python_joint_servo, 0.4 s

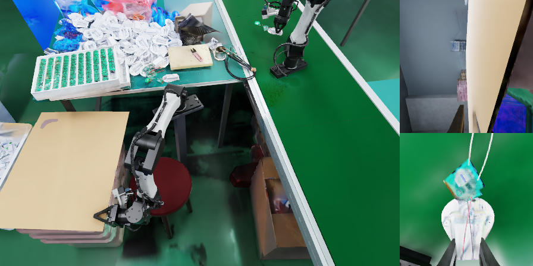R joints -22 82 53 -60 -1 -56, 217 -392 82, 2 1 -100, 57 -82 1, 25. L joints 137 176 94 69 75 100, -246 764 -117, 48 88 -6, 1 -7 -100, 12. Camera -664 572 818, 51 -29 -81, -47 -88 2
right.servo_j([-0.379, 1.435, 0.927, -1.045, -0.014, -0.983])
right.gripper.move(0.025)
left.servo_j([2.384, 3.079, 1.643, 1.211, 1.306, 1.749])
left.gripper.move(0.012)

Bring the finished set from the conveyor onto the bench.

right.servo_j([-0.393, 1.388, 1.010, -1.193, -0.011, -1.004])
right.gripper.move(0.000)
left.servo_j([2.378, 3.156, 1.697, 1.221, 1.287, 1.776])
left.gripper.move(0.058)
